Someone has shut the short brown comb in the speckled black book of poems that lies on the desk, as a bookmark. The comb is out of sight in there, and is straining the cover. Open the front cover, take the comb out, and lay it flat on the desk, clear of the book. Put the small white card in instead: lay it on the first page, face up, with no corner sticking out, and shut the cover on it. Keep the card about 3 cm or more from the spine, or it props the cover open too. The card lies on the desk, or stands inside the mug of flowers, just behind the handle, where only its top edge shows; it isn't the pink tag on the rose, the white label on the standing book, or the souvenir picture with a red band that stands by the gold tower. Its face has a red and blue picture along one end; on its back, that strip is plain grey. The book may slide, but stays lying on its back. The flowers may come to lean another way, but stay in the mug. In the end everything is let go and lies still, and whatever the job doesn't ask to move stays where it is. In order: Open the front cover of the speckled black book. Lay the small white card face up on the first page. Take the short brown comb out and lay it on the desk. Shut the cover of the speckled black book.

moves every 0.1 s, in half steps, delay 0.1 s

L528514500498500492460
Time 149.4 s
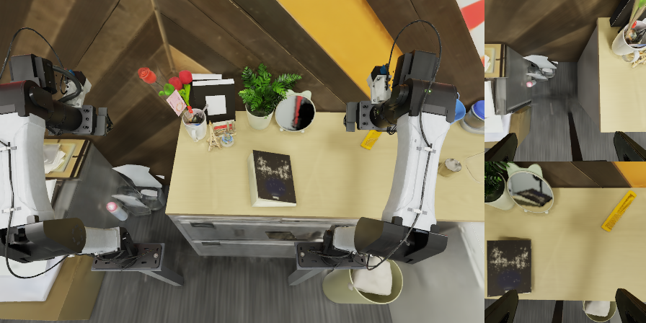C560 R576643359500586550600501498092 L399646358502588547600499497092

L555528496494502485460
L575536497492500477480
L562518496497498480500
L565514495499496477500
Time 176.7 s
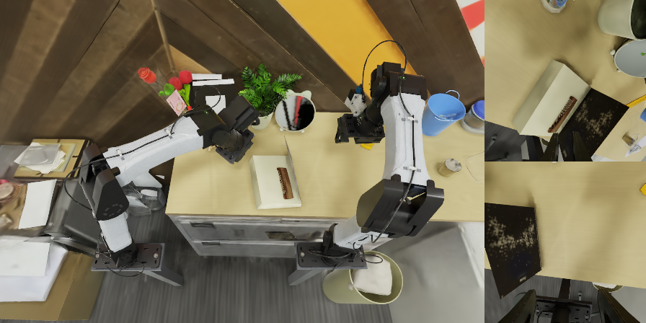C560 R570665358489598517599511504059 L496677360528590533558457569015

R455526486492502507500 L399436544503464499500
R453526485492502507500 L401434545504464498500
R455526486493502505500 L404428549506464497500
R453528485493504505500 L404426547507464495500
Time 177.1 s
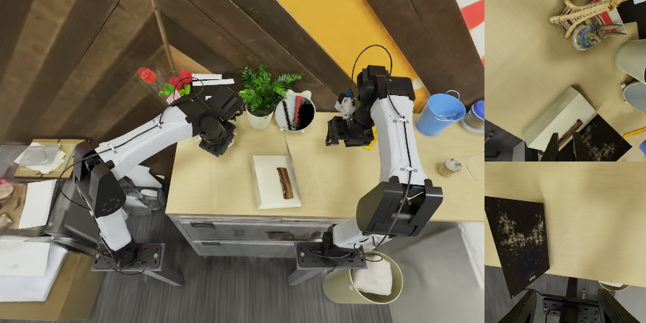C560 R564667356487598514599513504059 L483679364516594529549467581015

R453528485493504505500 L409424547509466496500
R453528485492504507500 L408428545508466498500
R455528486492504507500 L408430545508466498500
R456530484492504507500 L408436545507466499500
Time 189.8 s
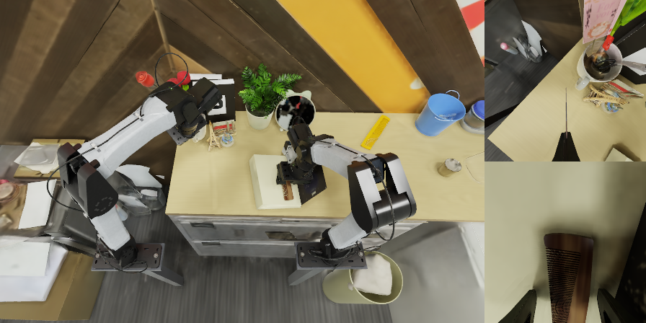C560 R534715349476597504596523512058 L453670371475587543576490564001

R501512494494500499500 L483466486511510509500
R501512494494500499500 L484470491510506506500
R501512494494500499500 L486472492510504503500
R501512494494500499500 L487472490509502500500
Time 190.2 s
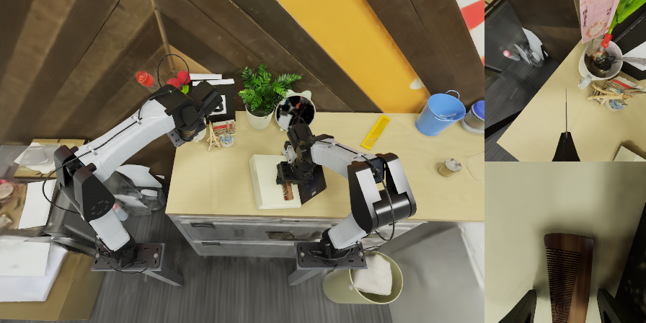C560 R534715349476597504596523512058 L452670370474585545580493560001

R501512494494500499500 L487472490509502500500
R501512494494500499500 L490474494509500500500
R501512494494500499500 L493484496506500501500
R501512494494500499500
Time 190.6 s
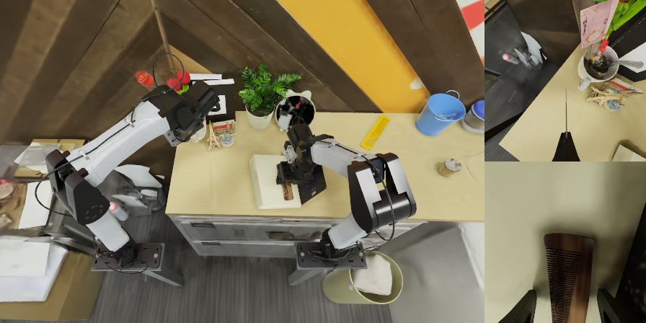C560 R534715349476597504596523512058 L451666369474584548580490559001

R501512494494500499500
R501512494494500499500
R501512494494500499500
R501512494494500499500
R501512494494500499500
R501512494494500499470 L521504496500512509500
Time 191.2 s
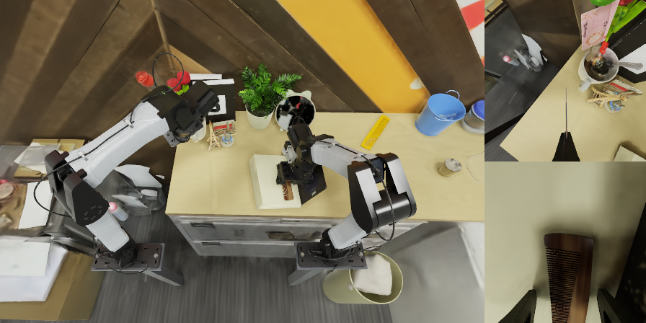C560 R534715349476597504596523512058 L451666369474583549580491559001

R501512494494500499470 L541508489500524521500
R499510493493500501486 L555510488500536528500
R499510493494500499494 L558516491499538534500
R499510493496498500494 L558518496500538537500
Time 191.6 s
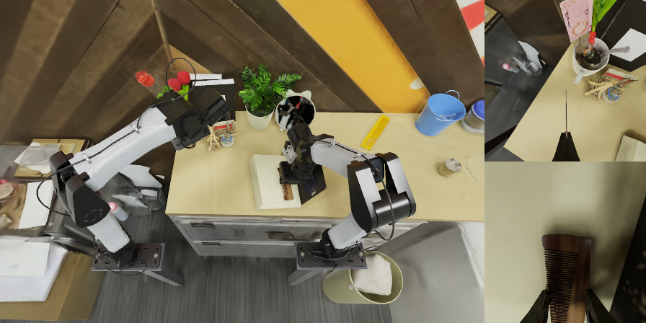C560 R534715349476597504597523512035 L458666365474580554589498545001

R499510493494500499494 L559516497500538537500
R499510493494500499504 L560510499503540536500
R499510493 L562504500504540534500
R506482494 L562504500504540534500
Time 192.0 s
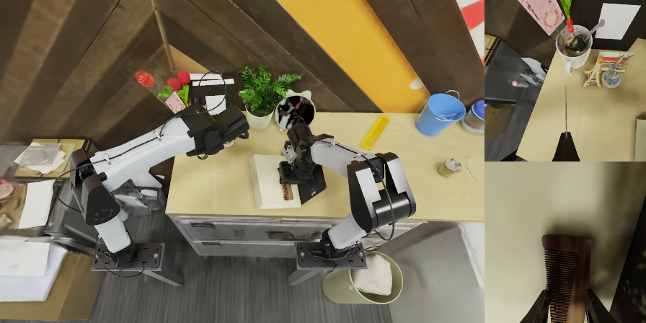C560 R534715349476597504597523512035 L466669362472576558595514528001

R515452494 L564504501505538532500
R512450500 L547502506502528524500
R509426526509498500500 L540502506502524522500
R512402539515498502500 L540502506503522520500
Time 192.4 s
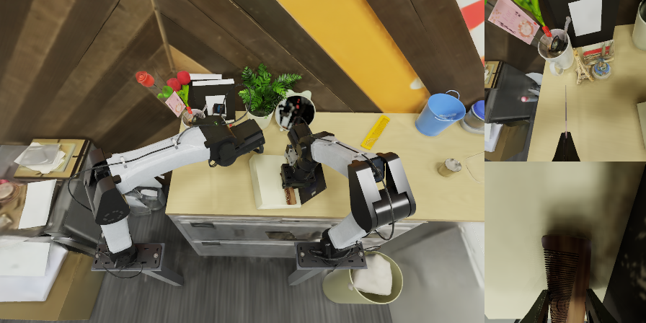C560 R536714344480598495597521510035 L473670360472572564595528509001

R517384547519500499500 L547504501504524521500
R514404545521500500500 L539506504502520517500
R514406540520498497500 L539506504502520517500
R521402532516498495500 L541504505502520517500
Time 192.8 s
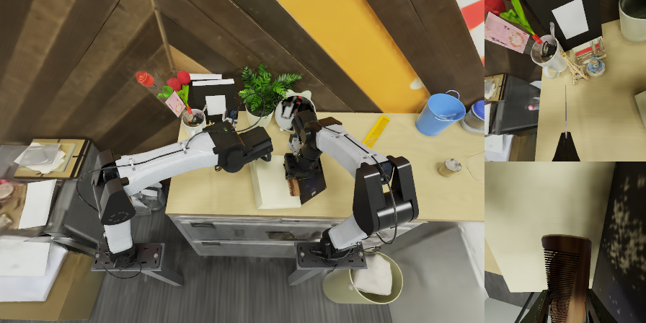C560 R538702347481598495598519509035 L478670359473569567593537498001

R526388535516500495500 L549506502503524520500
R519410536520500497500 L542508503502518517500
R530414533518498496500 L541508505502520517500
R541412525515498494500 L544506504502522517500
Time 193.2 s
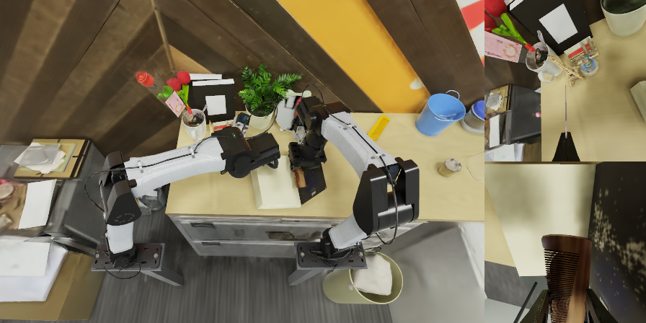C560 R540691349484599495598516508035 L482671358475567570588546488001

R551400531516500493500 L550506501503526520500
R537424528515498494500 L544506504503518515500
R551448527513496493500 L544510504503518515500
R571462521509496492500 L545510505503520515500
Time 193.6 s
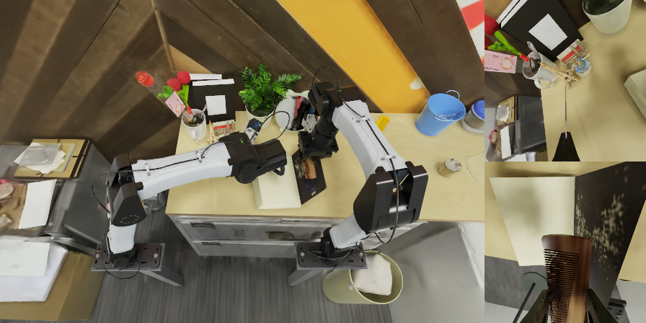C560 R546680352487599498599513507035 L487671356477564573582553479001

R589460521509498489500 L550512501503524520500
R565464519509494492500 L542510503501520514500
R566472517509492492500 L542512503503520515500
R576478515508494491500 L544514504502522517500
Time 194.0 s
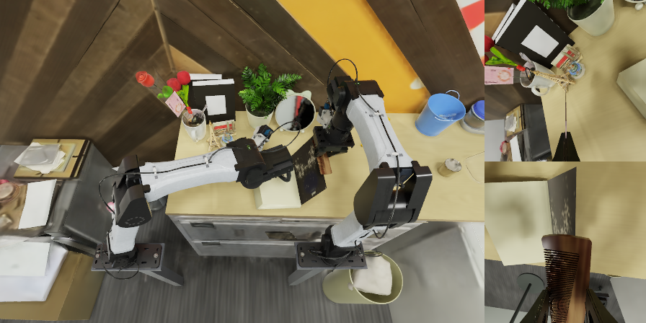C560 R558677354491600498599509506035 L492672356480562575574560470001

R592480515508496491500 L548520500502524522500
R571480513509494492500 L540520502501520519500
R568490511508492491500 L537518503502520517500
R571502513508492491500 L536514505502522517500
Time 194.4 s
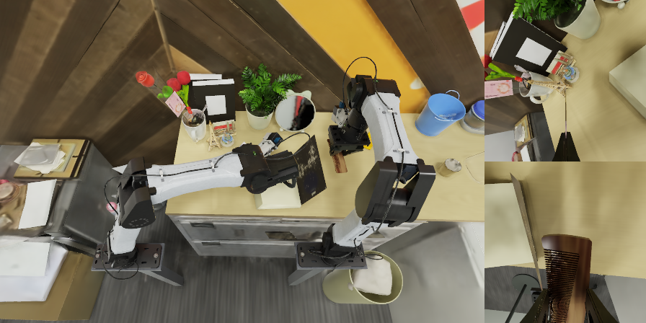C560 R569678355495600497600505505035 L497674355483561578565566462001

R584512513507494488500 L537518500502524522500
R564508509506494490500 L528522500500518521500
R545532498501492494500 L525528500501520523500
R533554498500494496500 L529534502501522523500
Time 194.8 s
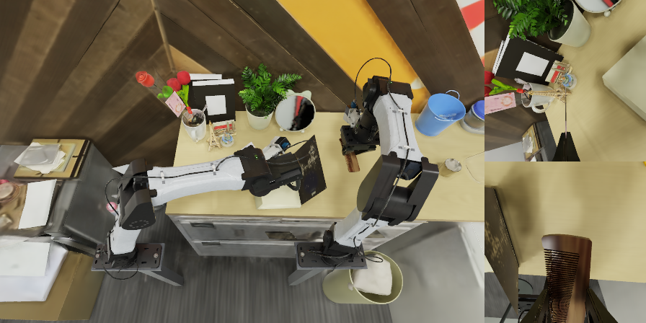C560 R580681357499600500600501505035 L501673354488559580557570457001

R533572494 L528538500500526528500
R526548491 L519534499500520525500
R517548491 L519532499500520525500
R512558495 L523532499500522525500
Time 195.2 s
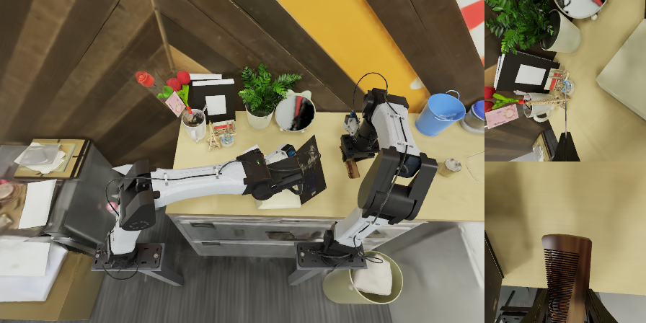C560 R583692357500600499600500506035 L504676354492558581545575451001

R511574493 L526536499499524527500
R509552489 L520534497498520524500
R509552492 L520536497498520524500
R511558497 L523540499500522525500
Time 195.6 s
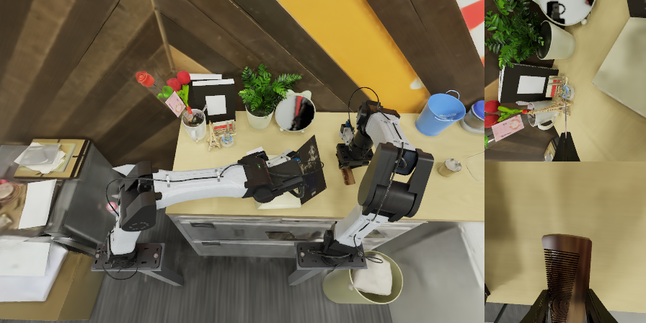C560 R583703357500600499600500507035 L507677354496557582533578447001

R510574494 L526542499499526527500
R509554489 L520538497498520524500
R509540492 L524542495498526529500
R511532497 L532548495498532531500
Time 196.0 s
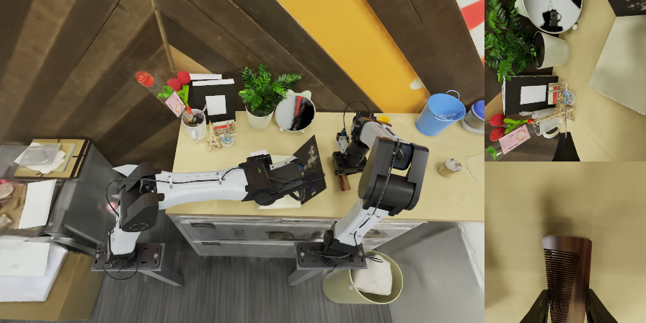C560 R583715357500600499600500507035 L511680353501555583519582445001

R511530497 L536556493496538539500
R508526493 L534560492496542544500
R511510497 L542572491496544544500
R510500499 L544586491494546547500
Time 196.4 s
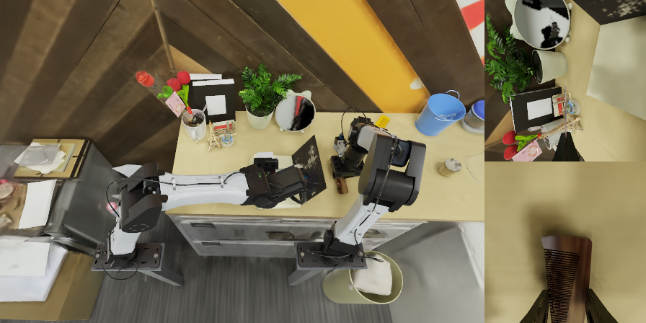C560 R584720357500600499600500507035 L515682353507554584500584446001

R509500496 L541594493493542544500
R509500496 L535594495493536537500
R509500496 L528586495492530530500
R509500496 L524576498492524526500
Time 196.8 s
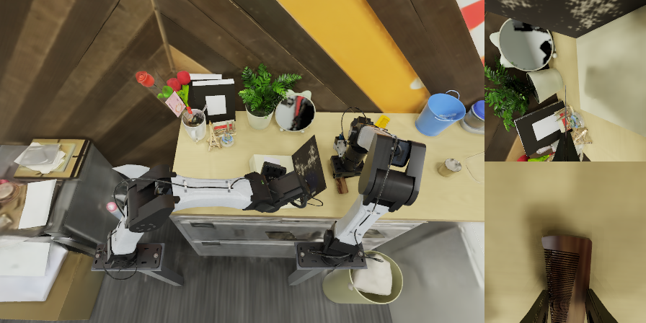C560 R584720357500600500600500507035 L520691353513555582477582448001

R508500498 L520566497493520521500
R506500497 L517556498494514515500
R505500496 L510554499492510509500
R502500497 L507554499492506507500
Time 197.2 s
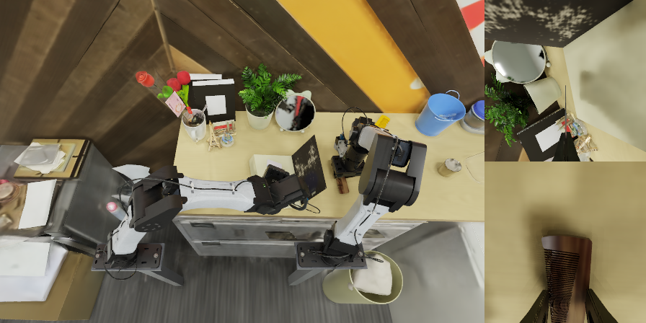C560 R584720357500600500600500508035 L523695353515556581466580451001

R502500497 L504556500492506507500
L504556500493504505500
L502558501493504505500
L502554501493502505500
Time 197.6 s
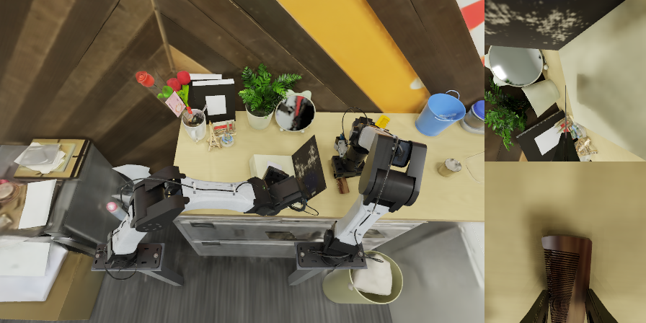C560 R585720357500600500600500508035 L523698353516557581464580451001

L503548502493502505500
L505542503492502502500
L506538501492502502500
L506536501493502501500
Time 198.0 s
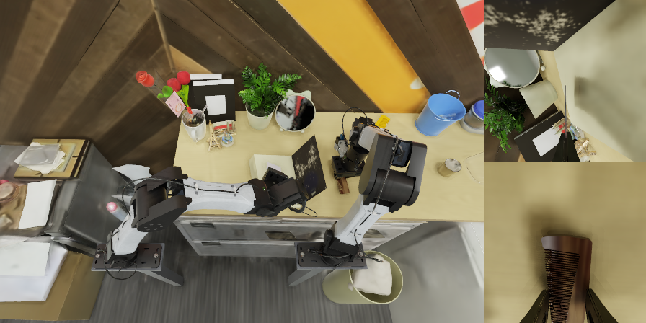C560 R585720357500600500600500508035 L522700353515557581463579451001

L506536501493502501500
L504530500495502502500
L503520499
L502508501
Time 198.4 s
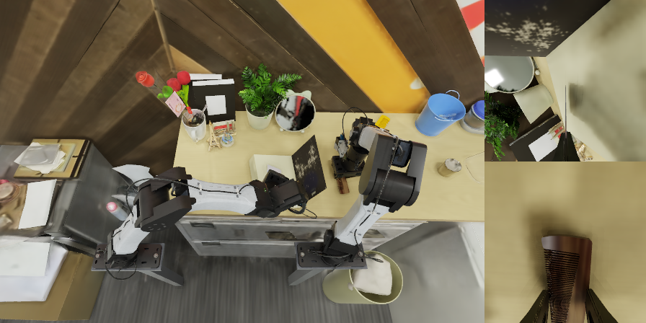C560 R585720357500600500600500508035 L523704352516559579462578450001

hold
hold
hold
hold
R500498500500500500518 L497500501500500500534
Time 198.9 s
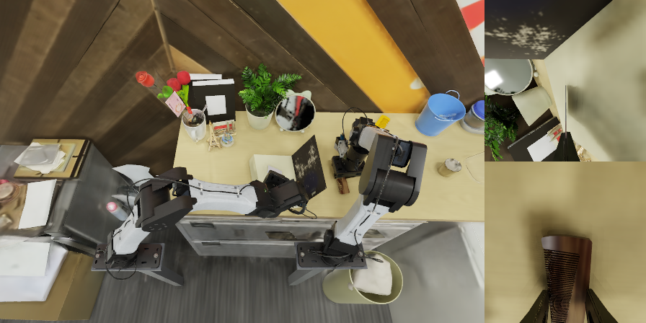C560 R585720357500600500600500508035 L524704352516559579462577449001

R500498500500500500518 L497500501500500500534
R499496506502500501510 L499500502500500500520
R498496508
R497496510 L501496503
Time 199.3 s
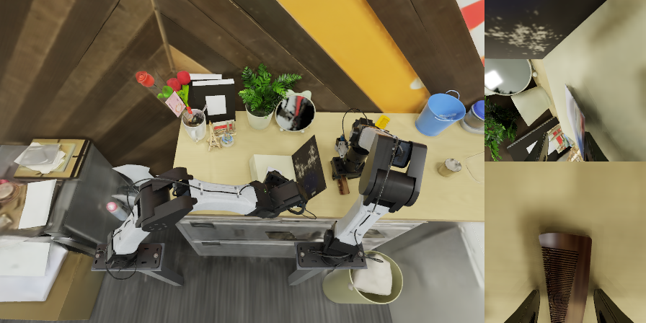C560 R585721356501600499600499507052 L523705352516560579461577449034

R497496510 L499496502
R497470510
R498442508
R500416516509500505500 L497488489
R504398534520500505500 L497480477
